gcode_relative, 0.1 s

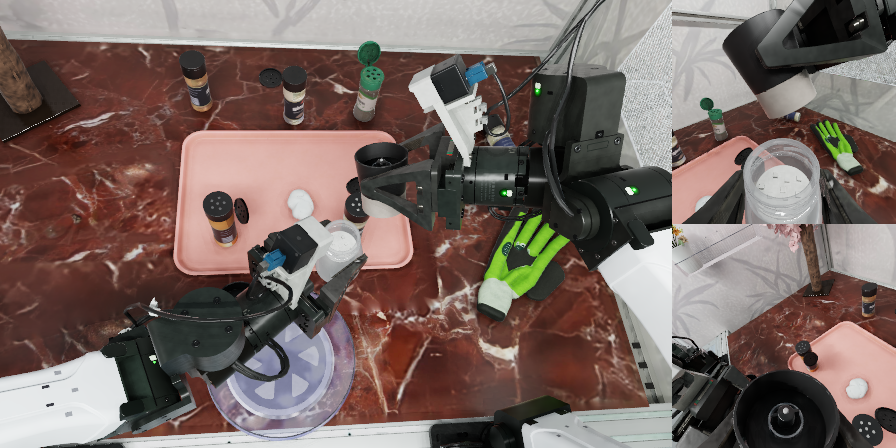R 268 -104 295, 26 90 -36, 84 -40 -38, 52. L 215 -65 226, 65 -76 -4, -76 -65 3, 52. Camera 7 -1 711, 43 -11 -89, -6 -99 10

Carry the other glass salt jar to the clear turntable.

T1 G91 G1 X-8.9 Y2.4 Z2.9 A1.7 B-0.8 C0.4 S11.4
T2 G91 G1 X-7.2 Y-2.9 Z-1.1 A-0.1 B0.0 C-0.2 S10.5
